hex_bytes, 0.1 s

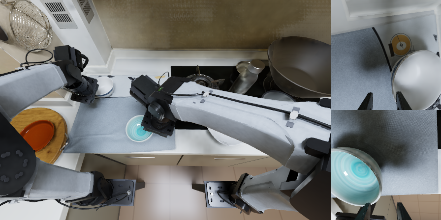R -42 465 167, -22 98 2, 94 21 -27, 34. L -327 466 329, -25 90 35, 22 -30 93, 32. Camera 554, -1 88 48, 100 1 0

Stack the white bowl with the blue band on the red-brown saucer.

800800800800800800A2A8008008008017FF7F7A4F
